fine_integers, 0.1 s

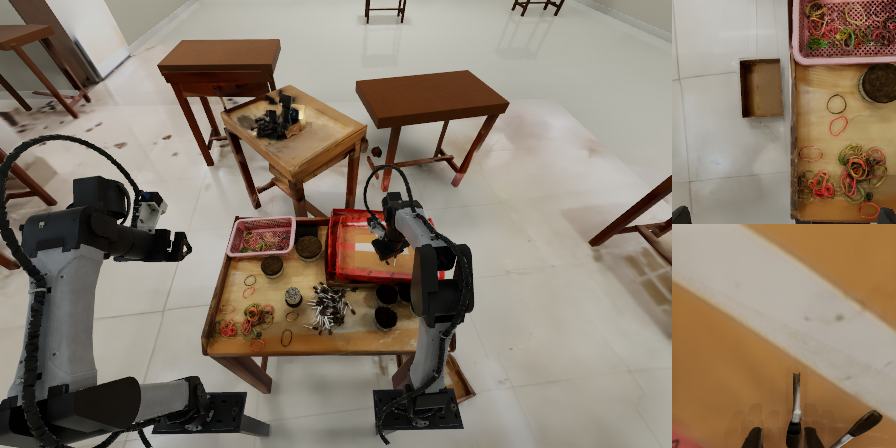R 404 -233 77, 10 6 -99, 45 -89 -1, 22. L 282 317 304, 47 -1 -88, 0 -100 1, 93. Camera -81 -69 816, 65 -1 -76, -1 -100 0
40367,-23303,7665,-30112,-7236,-1713,2176,28169,31733,30399,30408,-16,7648,9320

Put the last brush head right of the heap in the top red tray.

37262,-21989,11809,-29925,-7047,-2944,2192,28172,31731,30410,30405,-16,7655,9320
